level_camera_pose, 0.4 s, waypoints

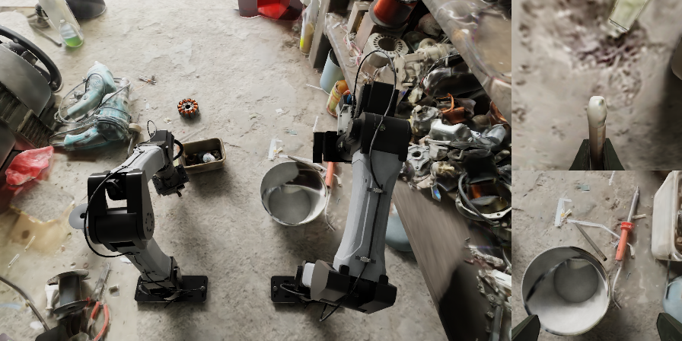R 204 554 371, -2 88 47, 100 2 -1, 92. L -248 833 397, 1 100 5, 89 -3 46, 12. Camera 858, 1 87 49, 100 -2 0
R551639343498588547600502499092 L438708349501600505589497546012

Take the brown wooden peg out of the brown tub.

R551638343 L437710348498600501587501549031
